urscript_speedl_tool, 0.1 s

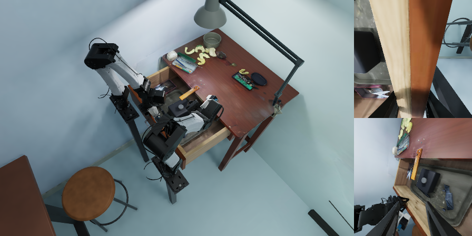R 74 902 588, -26 54 80, 56 76 -33, 52. L -159 1045 637, 3 100 4, -82 4 -57, 42. Camera 1002, -1 87 50, 100 1 0

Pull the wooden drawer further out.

speedl(in_tool([0.000, 0.000, 0.000, 0.00, 0.00, 0.00]), a=5) # right
rq_move(116) # right
speedl(in_tool([0.000, 0.000, 0.000, 0.00, 0.00, 0.00]), a=5) # left
rq_move(160) # left
